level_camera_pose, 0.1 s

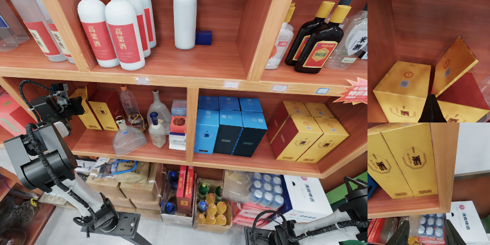R 630 584 244, 6 32 94, 98 16 -12, 45. L -492 473 593, 3 14 99, 100 -9 -2, 0. Camera 734, 0 73 68, 100 0 0
R658646311506532594598516488045 L377618398503514599600491498000

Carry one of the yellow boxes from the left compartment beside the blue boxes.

L379613406515505599599499485000
